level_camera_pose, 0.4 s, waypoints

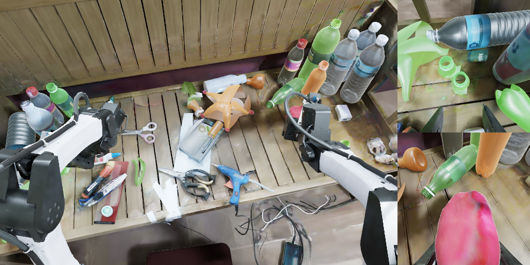R 315 721 442, 15 65 75, 98 2 -21, 56. L -380 713 321, -78 63 0, -4 -5 100, 44. Camera 797, 0 87 49, 100 0 0
R579680360515565575598502479056 L405678330422563500496495600044

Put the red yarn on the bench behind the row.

R581691361522563574596500471052 L402681329419559496496501600044
